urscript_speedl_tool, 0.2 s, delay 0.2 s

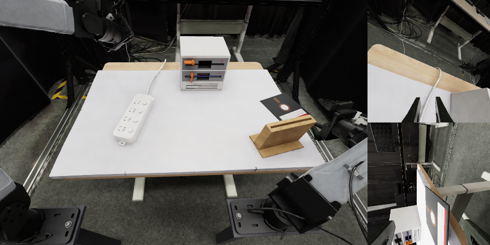R 482 428 400, -17 30 94, 11 95 -28, 91. L -199 270 594, 5 51 86, 86 -46 22, 21. Camera 465, 2 78 63, 100 -2 0

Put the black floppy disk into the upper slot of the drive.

speedl(in_tool([-0.002, 0.017, 0.004, 0.04, -0.01, -0.02]), a=5) # right
rq_move(0) # right
speedl(in_tool([0.000, 0.000, 0.000, 0.00, 0.00, 0.00]), a=5) # left
rq_move(195) # left
